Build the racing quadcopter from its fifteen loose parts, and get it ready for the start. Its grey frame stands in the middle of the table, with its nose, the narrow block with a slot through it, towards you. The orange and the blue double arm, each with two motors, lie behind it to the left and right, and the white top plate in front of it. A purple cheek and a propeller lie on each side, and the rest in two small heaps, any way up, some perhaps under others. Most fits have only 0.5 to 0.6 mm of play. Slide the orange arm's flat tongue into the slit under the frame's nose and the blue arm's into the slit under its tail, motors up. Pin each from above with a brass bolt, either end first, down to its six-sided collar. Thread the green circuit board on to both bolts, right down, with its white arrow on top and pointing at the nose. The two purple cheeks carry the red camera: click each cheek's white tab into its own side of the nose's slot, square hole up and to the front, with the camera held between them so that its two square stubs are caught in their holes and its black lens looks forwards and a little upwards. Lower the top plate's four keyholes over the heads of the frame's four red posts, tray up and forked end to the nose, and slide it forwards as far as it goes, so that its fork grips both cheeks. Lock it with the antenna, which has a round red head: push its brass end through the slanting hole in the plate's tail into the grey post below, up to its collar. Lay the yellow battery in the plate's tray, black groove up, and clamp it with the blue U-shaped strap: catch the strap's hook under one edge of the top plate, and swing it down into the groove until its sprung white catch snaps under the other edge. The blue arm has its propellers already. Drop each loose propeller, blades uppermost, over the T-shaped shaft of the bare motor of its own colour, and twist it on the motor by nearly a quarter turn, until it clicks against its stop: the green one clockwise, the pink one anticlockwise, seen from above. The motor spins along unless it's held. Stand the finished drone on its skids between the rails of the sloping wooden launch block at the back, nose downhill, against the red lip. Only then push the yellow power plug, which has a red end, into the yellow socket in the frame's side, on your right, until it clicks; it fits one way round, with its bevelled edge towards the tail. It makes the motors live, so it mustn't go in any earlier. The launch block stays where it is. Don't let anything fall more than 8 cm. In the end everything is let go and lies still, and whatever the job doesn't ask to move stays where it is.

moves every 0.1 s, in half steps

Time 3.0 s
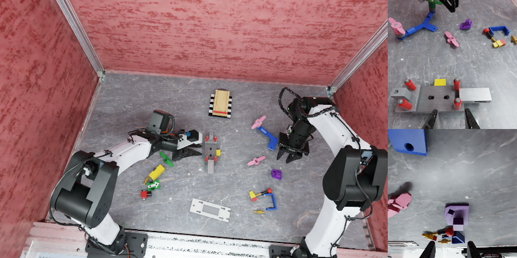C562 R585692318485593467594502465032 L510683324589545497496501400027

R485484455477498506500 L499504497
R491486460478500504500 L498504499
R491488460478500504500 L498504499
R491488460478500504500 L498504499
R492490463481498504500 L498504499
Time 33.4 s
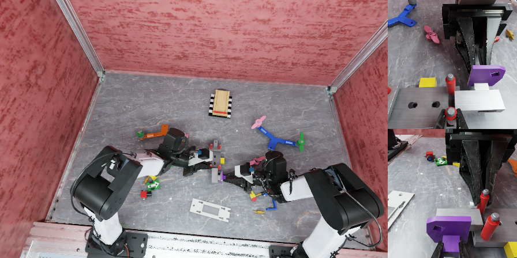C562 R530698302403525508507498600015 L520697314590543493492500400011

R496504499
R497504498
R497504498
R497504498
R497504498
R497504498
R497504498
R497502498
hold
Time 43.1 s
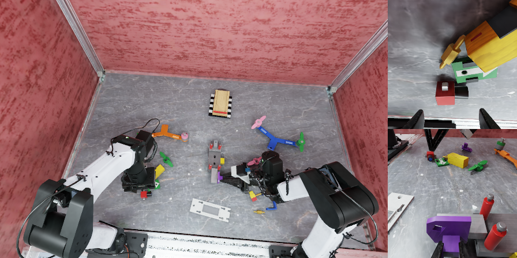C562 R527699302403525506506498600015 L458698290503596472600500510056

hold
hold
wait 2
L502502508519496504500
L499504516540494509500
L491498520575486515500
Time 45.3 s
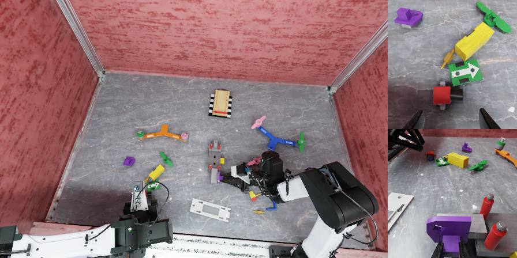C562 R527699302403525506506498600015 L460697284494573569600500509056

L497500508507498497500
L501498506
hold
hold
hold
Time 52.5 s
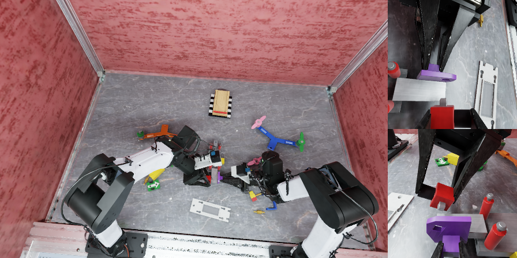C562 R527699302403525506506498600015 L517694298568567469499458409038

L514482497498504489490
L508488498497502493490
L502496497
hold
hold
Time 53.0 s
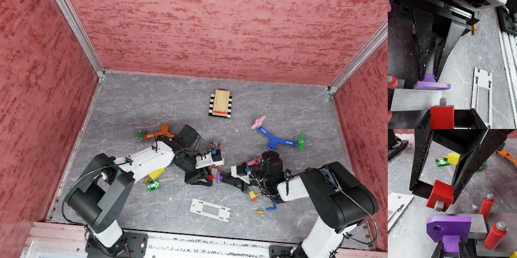C562 R527699302403525506506498600015 L519692298570563467495457410038

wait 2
L502506501501500503490
L506510502502502504490
L509512501502504504490
L510514502504504505490
L505512503504502505490
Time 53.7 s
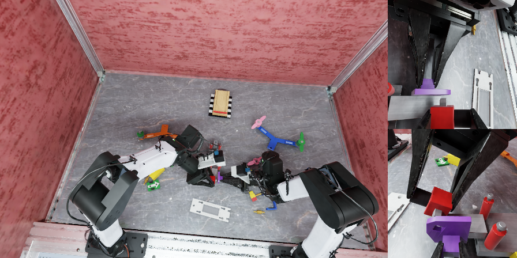C562 R527699302403525506506498600015 L520693298569563465493457410038

L499508504504500505490
L497506508504498505490
L497506508504498505490
L497506508504498505490
L495508507504498505490
L495508507504498505490
L497508505
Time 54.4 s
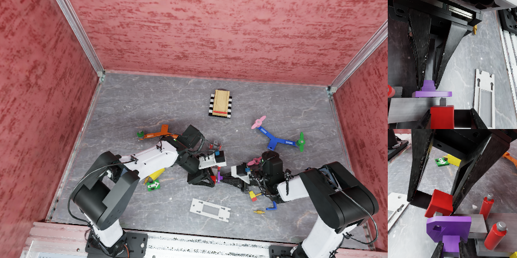C562 R527699302403525506506498600015 L521693298568564466494458409038

L498506503
L497504501
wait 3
L501500498
L503500499
L506500499
L507502500
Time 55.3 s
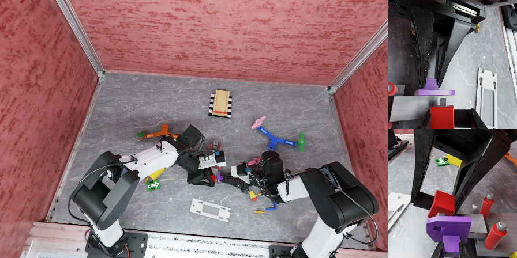C562 R527699302403525506506498600015 L521694298568565466494459409038

L508502498
L508502498
L507500500
L504500501
hold
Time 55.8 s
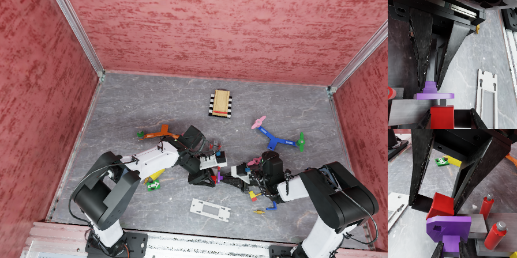C562 R527699302403525506506498600015 L521694298568565466494459409038

hold
hold
hold
hold
hold
hold
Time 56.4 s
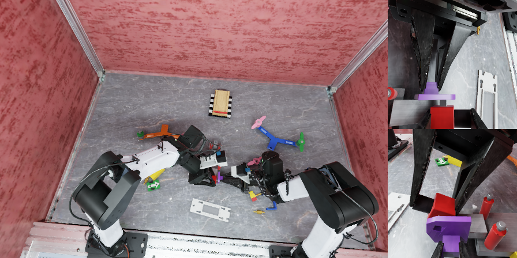C562 R527699302403525506506498600015 L522694298568565466495459409038

hold
L504500498
L504500498499500502490
L504500498
hold
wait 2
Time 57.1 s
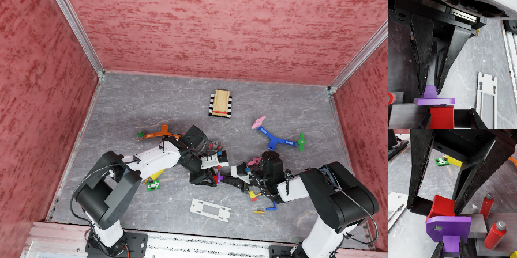C562 R527699302403525506506498600015 L523694298568565466494459409038

L496502499
L496502499
L496502499
L496502499
L496502499
L496502499
L496502499
L496502499
L496502499
L499502497501500506490
L504504498503500507490
L503504499503500507490
hold
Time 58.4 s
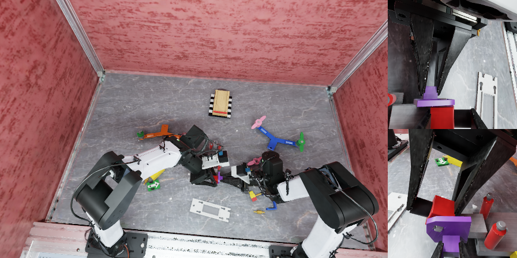C562 R527699302403525506506498600015 L523694298567566466495459409038

hold
L503504499
hold
hold
hold
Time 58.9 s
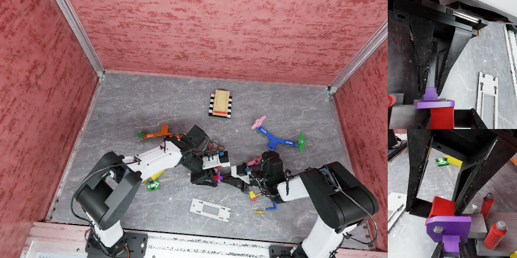C562 R527699302403525506506498600015 L523694298566567467495459409038

hold
hold
L500504500500500500514
L500502500500500500512
L500502500500500500509
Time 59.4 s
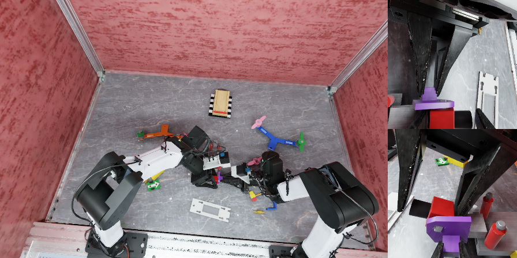C562 R527699302403525506506498600015 L523694298565568467496459409049

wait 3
L488484506497500501500
L478470511
L469456513495500504500
L464442514492500504500
L446438518494492513500
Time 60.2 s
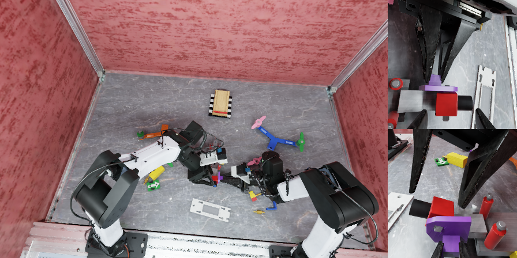C562 R527699302403525507506498600015 L519691301562570466500456410049

L429438519494482523500
L382452526493456539495
L345454534493436551495
L320464535493414563493
L308482525489402572495
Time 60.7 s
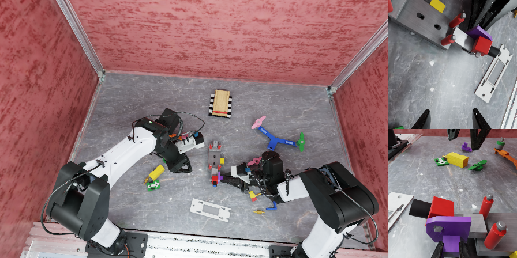C562 R527699302403525507506498600015 L494685310549586484543460419042

L312496515488400577493
L316498516489400575500
L326502523494410569494
L331504529497418561500
L342510531499436548500
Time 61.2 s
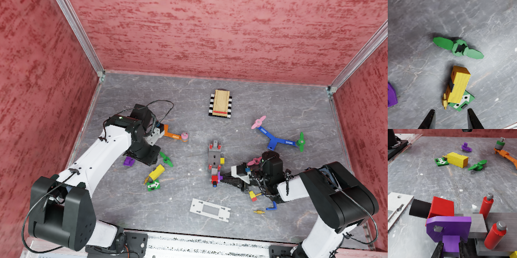C562 R527699302403525507506498600015 L461687316513599498591488460033

L351514536500448539500
L375524530499462526500
L395528525499472516500
L432526514500482507500
L457526502498490503500
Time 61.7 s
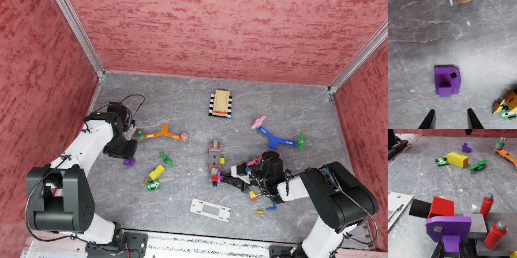C562 R527699302403525507506498600015 L439693321498600497599502484033

L483518493
L492510490
L496502492
L496498495
L497498493
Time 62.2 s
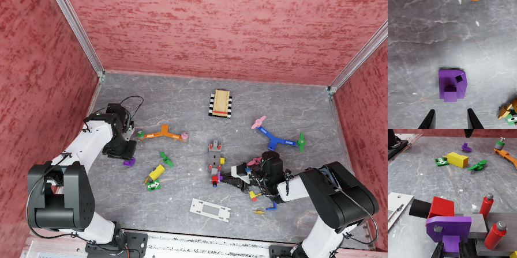C562 R527699302403525507506498600015 L438695321497600497599502485033

L496498492
L498498492
L500498493
L503498495
L501496498
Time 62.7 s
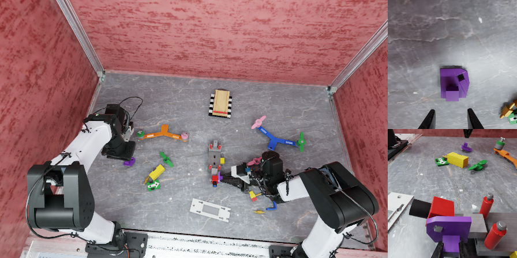C562 R527699302403525507506498600015 L437695320497600496599502484033

L503496499
L502496501
L502496501
L502496501
L502496501
L502496501
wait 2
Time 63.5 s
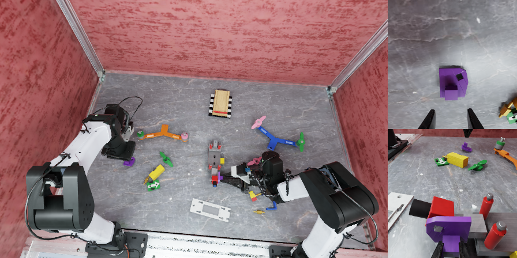C562 R527699302403525507506498600015 L437695320498600496599501484033

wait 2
L498514499
L498526499
L497532501502498501500
L498532506
L498528510
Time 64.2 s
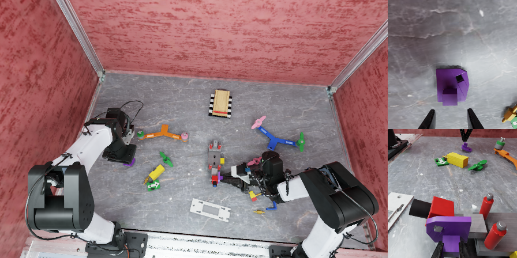C562 R527699302403525507506498600015 L437698319498600496599501484033

L496528512
L498522510
L498524503
L497528498
L497530493493498500500
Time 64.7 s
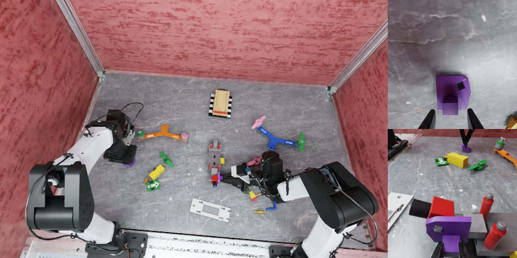C562 R527699302403525507506498600015 L437701319498600498599502484033

L498524496493498500500
L499520502
L499518502
L499516502
L499516502
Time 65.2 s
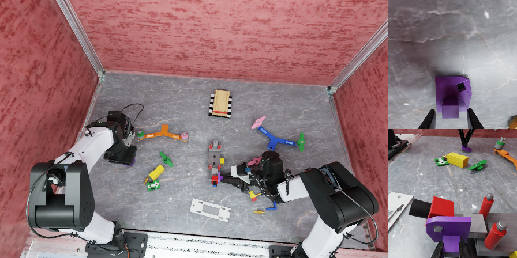C562 R527699302403525507506498600015 L437702319498600497599502484033

L499514502
L499512502
L499506502
hold
hold
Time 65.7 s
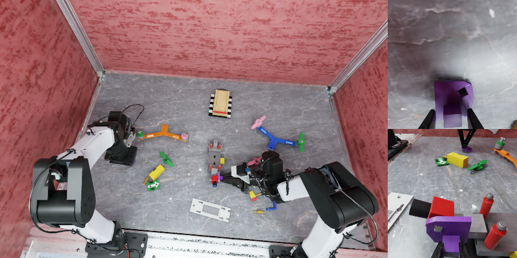C562 R527699302403525507506498600015 L437704319498600495599501485033

hold
hold
L501498503502500501474
L501498503502500501474
L500500500500500500483
L500500500500500500483
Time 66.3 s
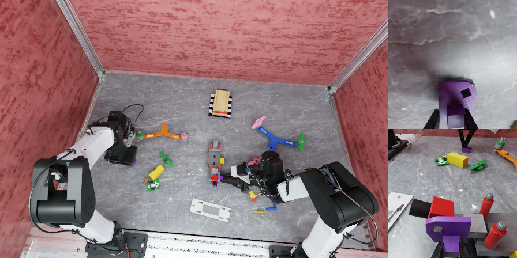C562 R527699302403525507506498600015 L437704319498600495599501485025

L500500500500500500483
L500500500
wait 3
L500500500500500500514
L500500500500500500510
L500500500500500500508
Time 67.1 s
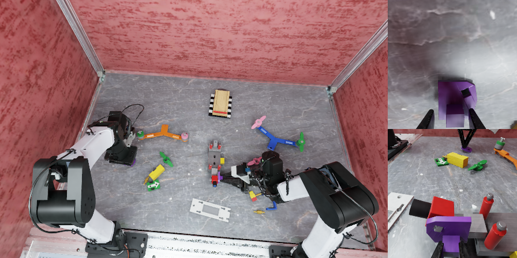C562 R527699302403525507506498600015 L437704319498600495599501485035

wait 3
L501484496
L501470491497500501500
L500452493
L501438496
L500438500
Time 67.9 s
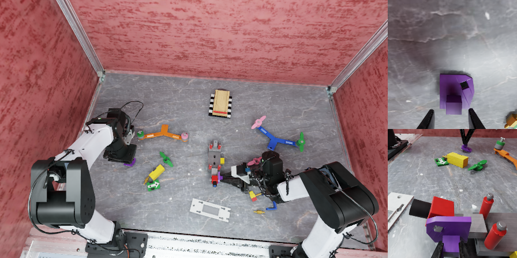C562 R527699302403525507506498600015 L437699319498600494599501485035

L501442503504500501500
L500460500
L501472496
L500480493
L499480497
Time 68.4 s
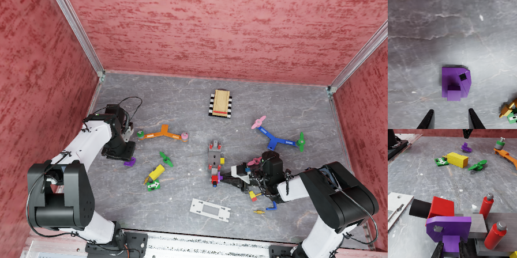C562 R527699302403525507506498600015 L437696320498600494599501485035

L498480499
L500480500
L500482500
L499488502
L500496500
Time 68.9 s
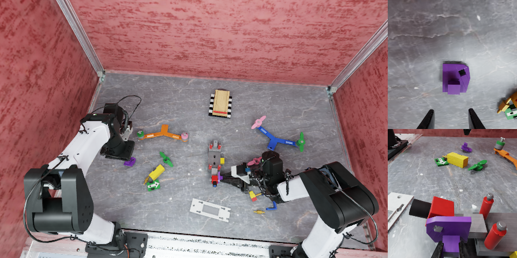C562 R527699302403525507506498600015 L437693320498600496599501485035

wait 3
L503518502500504500500
L505532503503506499500
L505544503503508499500
L503540499500506500500
L504538501498506499500
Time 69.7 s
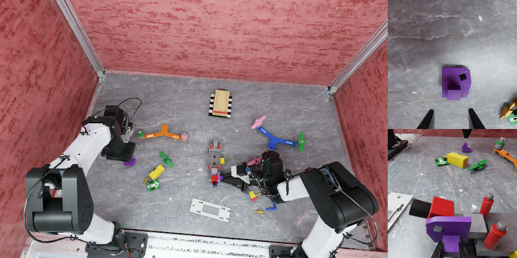C562 R527699302403525507506498600015 L437695320498600498599502485035

L503538502498506499500
L504544498497506501500
L505544493494506501500
L504542491493506500500
L504540488493506500500
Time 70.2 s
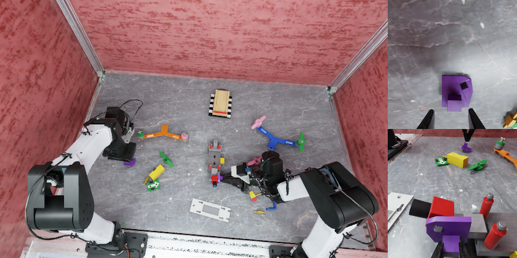C562 R527699302403525507506498600015 L437698321498600499599502485035

L504542483490506500500
L503538482490506500500
L503532485493506500500
L504528488493506500500
L504526488493504500500
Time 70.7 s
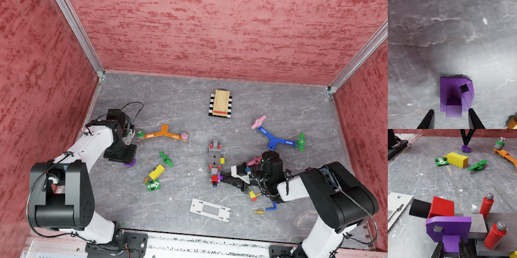C562 R527699302403525507506498600015 L437701320498600498599502484035

L504524491493504500500
L504524491493504500500
L502520490494504501500
L501514491
L501504496
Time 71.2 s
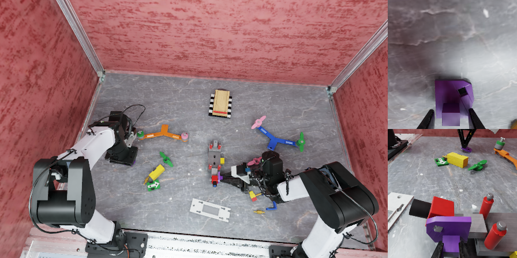C562 R527699302403525507506498600015 L438703319498600495598501483035

hold
hold
hold
L498500499500500500472
L500500500500500500472
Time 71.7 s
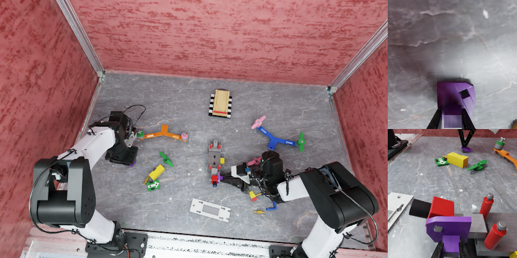C562 R527699302403525507506498600015 L438704319498600495598501482018

L500500500500500500487
L500500500500500500493
L500500500500500500493
L500500500500500500493
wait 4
L499480494498504499490
L498458492496510499490
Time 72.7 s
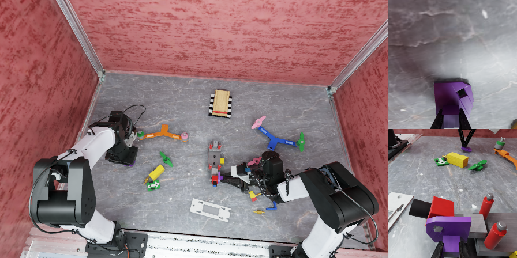C562 R527699302403525507506498600015 L438703318498600495598501481015

L492446502498542499490
L484434516504574498490
L481444524508590498490
L482458519508594498490
L480470515507592500490
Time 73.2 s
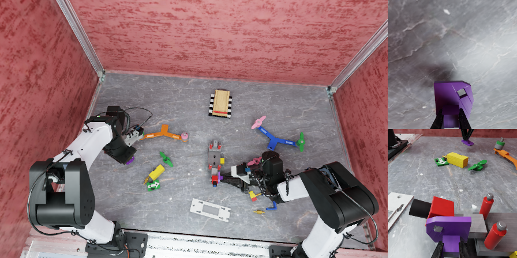C562 R527699302403525507506498600015 L436698320497600495581500442015

L481474516507592500490
L478478521507604500490
L476480527510618500490
L474484531510618500490
L474486533513614499490
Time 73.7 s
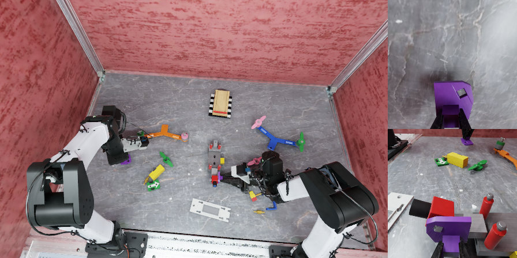C562 R527699302403525507506498600015 L433698321495600497530499405015

L475492536513592499490
L475498536512572501490
L480510522507546500490
L483522510501528498490
L488520504498514499490
